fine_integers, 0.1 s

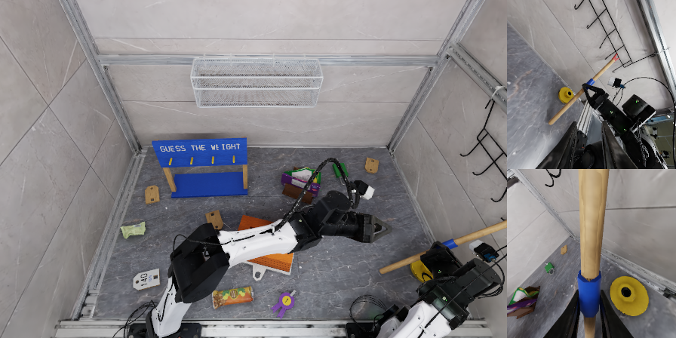R 189 -467 170, 81 -44 -39, -59 -66 -47, 22. L 209 -274 258, 5 -97 -22, -59 -21 78, 31. Camera -121 65 891, 64 -1 -77, -1 -100 1
18946,-46709,16996,-22613,12963,-17215,2176,20864,-27411,25837,17450,-5306,4901,3100

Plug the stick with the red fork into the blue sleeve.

19049,-47263,16548,-21993,13510,-17926,0,20864,-27410,25837,17450,-5306,4901,3106
